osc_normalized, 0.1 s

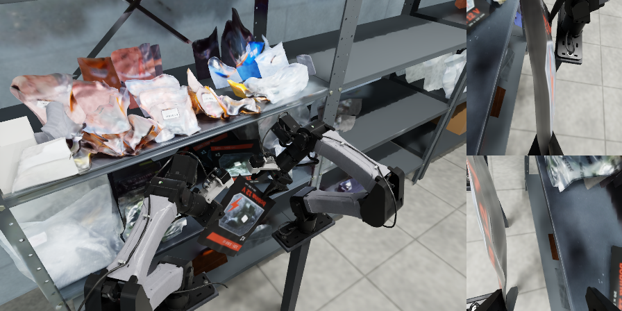R 108 -117 169, 27 60 -75, 96 -20 18, 72. L 67 50 180, 0 -69 -73, -99 -11 10, 4. Camera -467 357 856, 66 -43 -61, -55 -84 0

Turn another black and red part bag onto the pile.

[0.136, -0.088, 0.008, 0.031, -0.060, -0.267, -0.57, 0.017, 0.037, 0.001, 0.081, -0.070, -0.036, 1.00]
